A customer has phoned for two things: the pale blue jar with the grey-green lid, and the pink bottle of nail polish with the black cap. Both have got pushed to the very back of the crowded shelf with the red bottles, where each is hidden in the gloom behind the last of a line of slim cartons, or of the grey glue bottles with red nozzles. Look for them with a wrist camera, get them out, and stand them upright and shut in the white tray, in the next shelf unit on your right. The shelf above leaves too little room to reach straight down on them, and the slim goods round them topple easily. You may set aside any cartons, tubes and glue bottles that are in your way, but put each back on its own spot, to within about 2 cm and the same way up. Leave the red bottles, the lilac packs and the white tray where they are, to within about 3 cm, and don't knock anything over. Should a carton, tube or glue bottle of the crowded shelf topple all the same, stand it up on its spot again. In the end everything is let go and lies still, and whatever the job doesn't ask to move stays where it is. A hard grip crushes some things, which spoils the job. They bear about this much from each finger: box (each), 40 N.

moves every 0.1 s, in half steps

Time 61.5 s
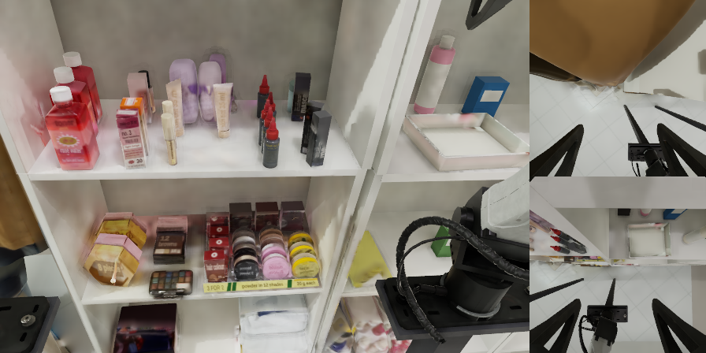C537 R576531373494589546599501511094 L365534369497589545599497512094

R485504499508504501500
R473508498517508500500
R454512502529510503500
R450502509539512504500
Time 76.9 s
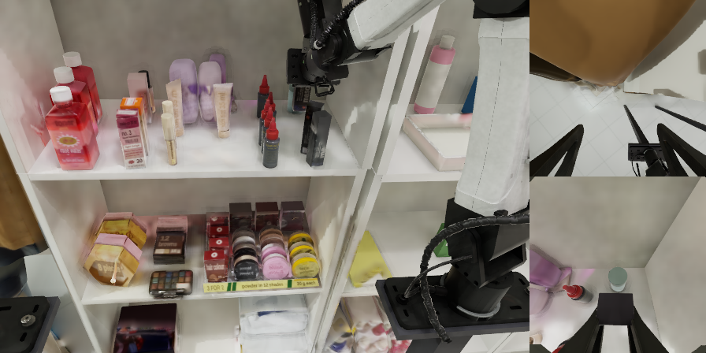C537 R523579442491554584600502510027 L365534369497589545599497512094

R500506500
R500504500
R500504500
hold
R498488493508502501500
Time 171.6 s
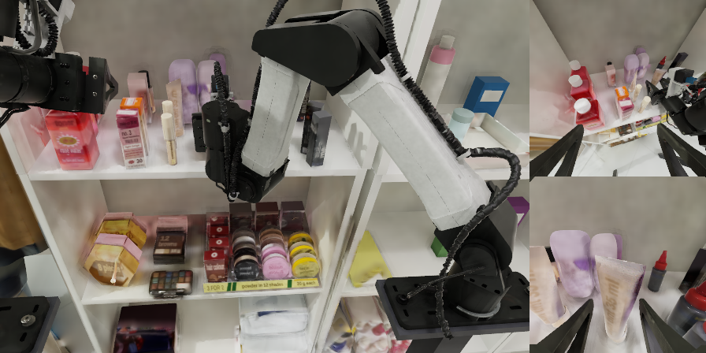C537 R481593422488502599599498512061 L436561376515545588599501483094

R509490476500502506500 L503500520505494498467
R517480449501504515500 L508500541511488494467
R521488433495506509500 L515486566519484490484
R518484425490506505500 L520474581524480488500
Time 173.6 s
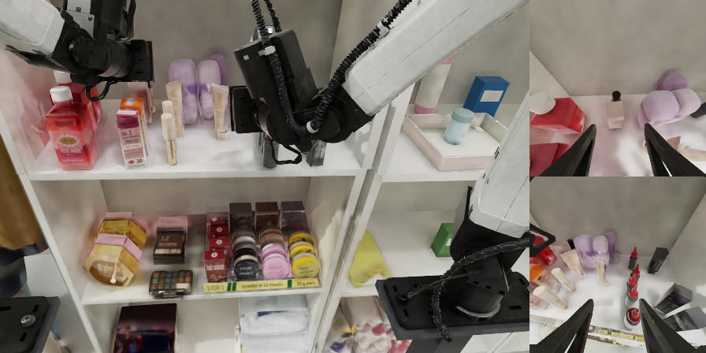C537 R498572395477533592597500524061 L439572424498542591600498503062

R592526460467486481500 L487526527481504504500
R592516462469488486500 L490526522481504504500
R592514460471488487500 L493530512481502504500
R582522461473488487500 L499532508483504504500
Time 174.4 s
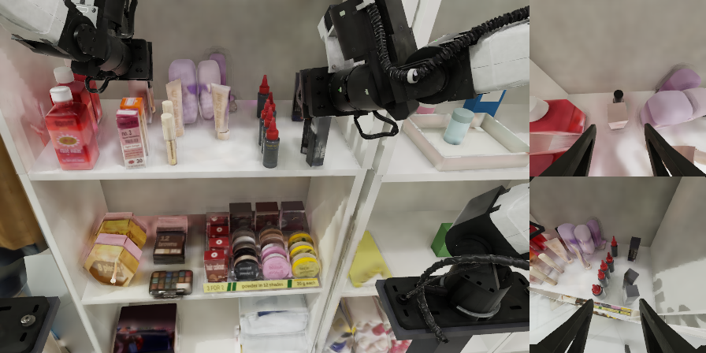C537 R524566390473549583595502530061 L437575427498549587600499503062

R553496469485488494500 L498512506494502504500
R540492473489490496500 L499512504495502502500
R525490475490490498500 L497508501
R523486479494492500500 L497506501
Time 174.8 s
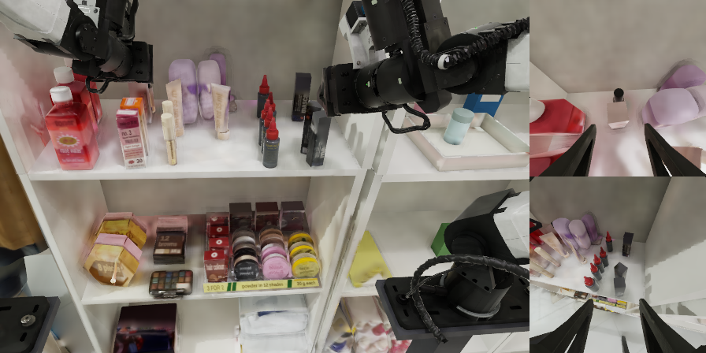C537 R530565388473553580595502531061 L437577428498552586600500502062

R522486481496492500500
R522488483496494500500
R519492484496494500500
R516496487494496498500
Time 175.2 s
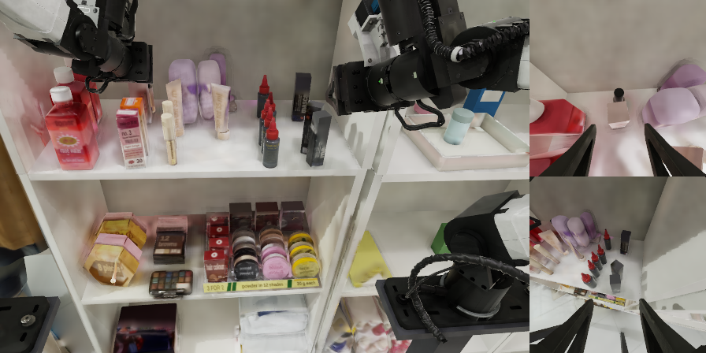C537 R534564388472555579595502532061 L437577428498552586600500502062

R518496487
R513494488
R514490491497498501500
R514490492499500502500
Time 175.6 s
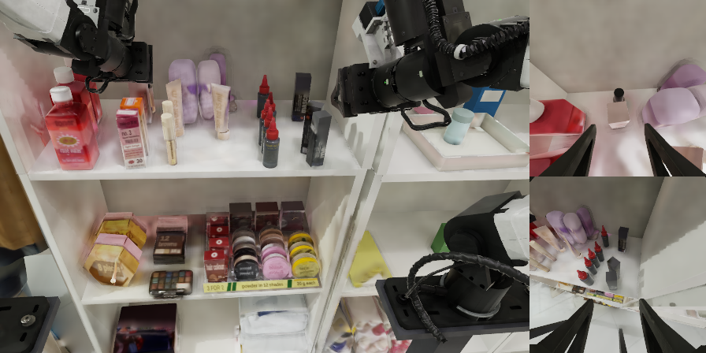C537 R536565387474557578595501532061 L437577428498552586600500502062

R509490493
R505488491
R503488493
R503488493
R503488493
R503486493
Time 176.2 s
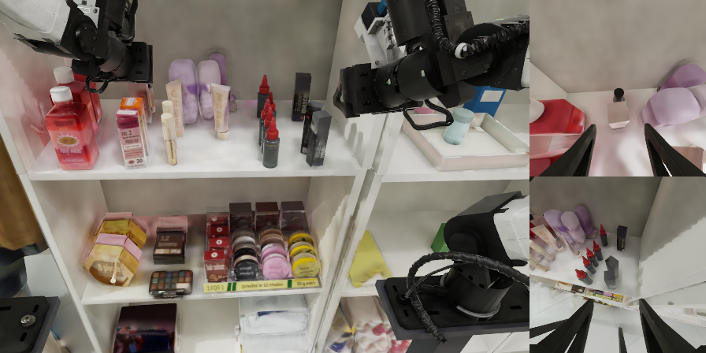C537 R537565387474557578595501531061 L437577428498552586600500502062

R503488493
R500492496
hold
hold
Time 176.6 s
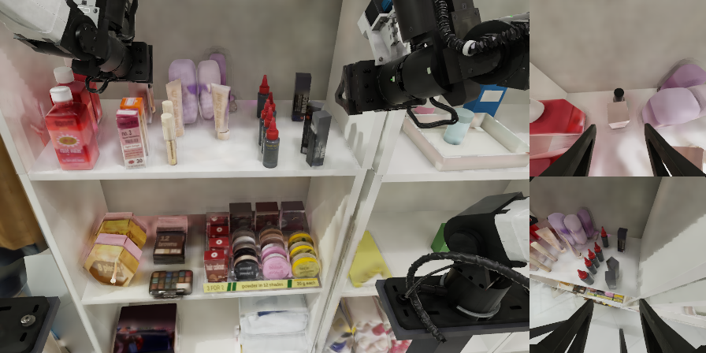C537 R537564386473557578595502532061 L437577428498552586600500502062

hold
hold
hold
L496516505491502501500
L492532510480506501500
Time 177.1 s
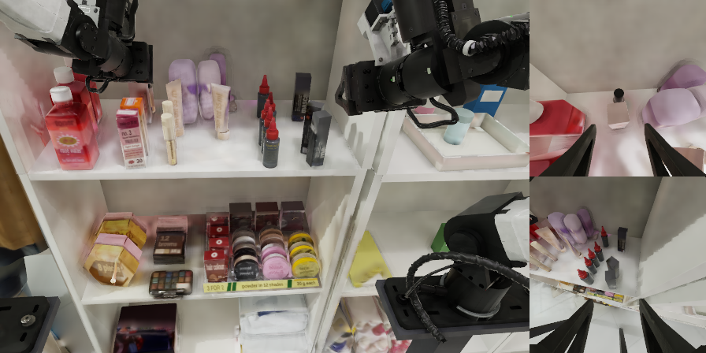C537 R537564386473557578595502532061 L437577429499552585600500502062

L494538510474508501500
L496542505471508502500
L501542503476508501500
L502540505480506501500
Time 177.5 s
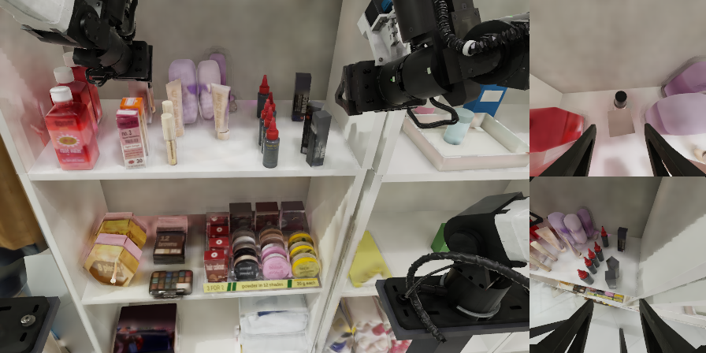C537 R537564386473557578595502532061 L436580432500559581600499500062

L500538511487504501500
L500530517493502502500
L501526515495502502500
L502526511495502502500
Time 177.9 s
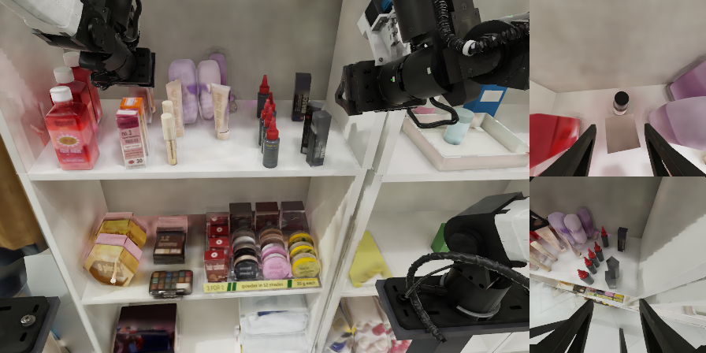C537 R537564386473557578595502532061 L436585435501562578600500499062

L502520507
L500518504496502500500
L501510503497502501495
L501504503497502501495
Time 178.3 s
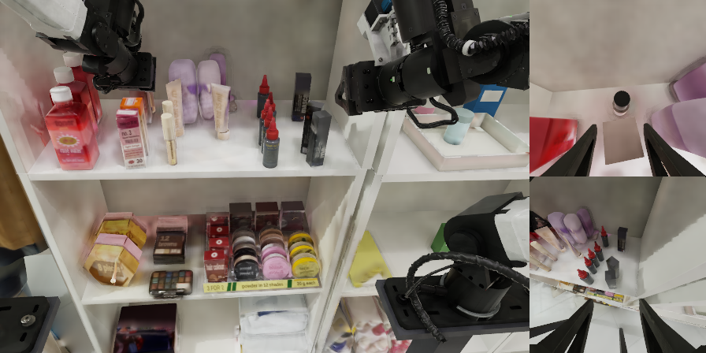C537 R537564386473557578595502532061 L436588436501564577600500499058

L502502501499502502491
L501504498497502501491
L501508496497502501491
L501508496497502501491
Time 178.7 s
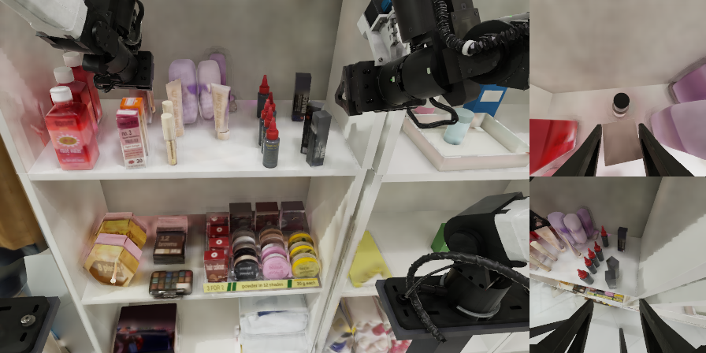C537 R537564386473557578595502532061 L436587437501563577600500499047

L501508496497502501491
L499506497497502501491
L499506497498500499491
L499506497498500499491
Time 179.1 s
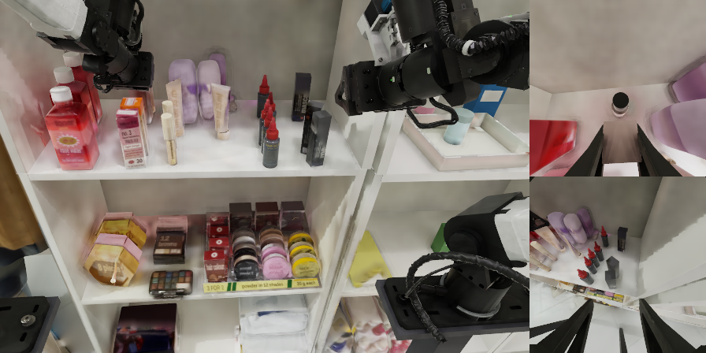C537 R537564386473557578595502532061 L436587437501563577600500498032

L499504497498500499491
L499504497498500499491
L499504497498500499491
L499504497497500501495
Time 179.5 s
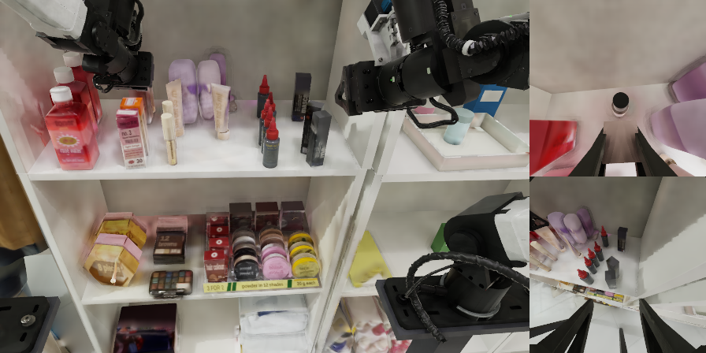C537 R537564386473557578595502532061 L436587437501563577600500498029

L499504497497500501495
L497474497502498501495
L495446496506496500506
L498446489508496501500
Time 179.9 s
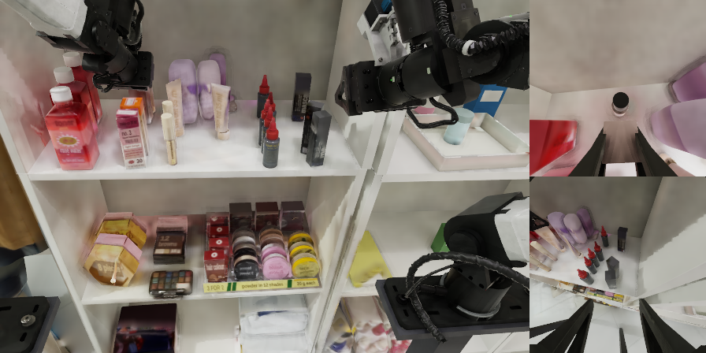C537 R537564386473557578595502532061 L436587436501564577600500498029

L500446483511496500500
L503446480513498499500
L507448477515498499500
L505452481515496499500
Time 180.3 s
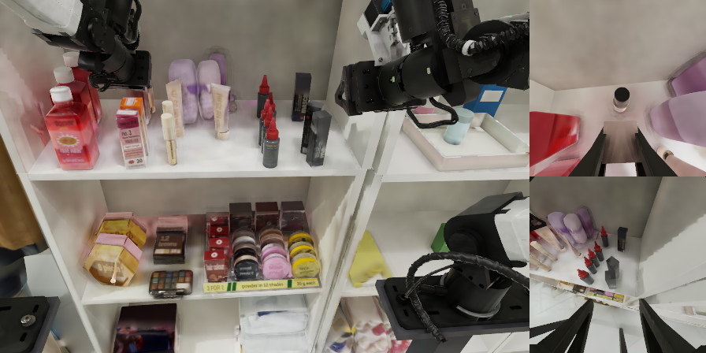C537 R537564386473557578595502532061 L436587434501565576600500498029

L501456485515496499500
L502458490515496499500
L503454493518496498500
L504454495518496498500
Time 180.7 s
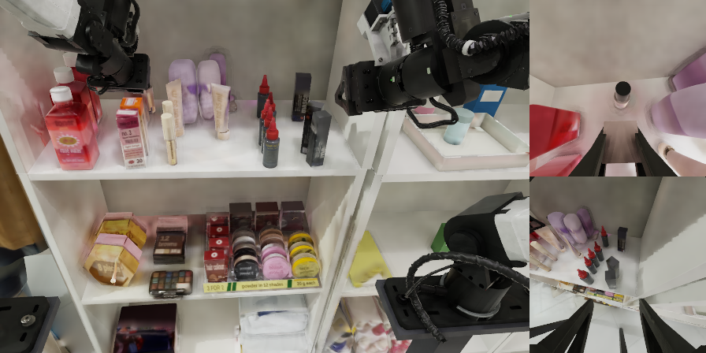C537 R537564386473557578595502532061 L435587433501565576600500498029

L503454497518496498500
L503452497515496499500
L503452497515496499500
L504454501515496499500
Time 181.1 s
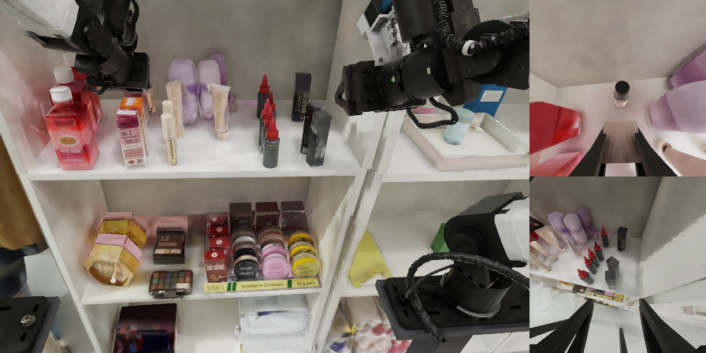C537 R537564386473557578595502532061 L435586431501564577600501498029

L502464505513496499500
L500480506509496499500
L497496503
hold
